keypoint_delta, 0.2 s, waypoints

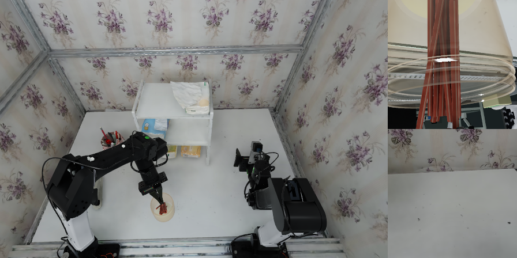R 239 749 500, 1 19 98, 100 4 -2, 93. L -121 744 279, 34 75 -57, 90 -9 42, 3. Camera 875, 0 77 64, 100 0 0

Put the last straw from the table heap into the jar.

R500500500 L497509501497494492505493496
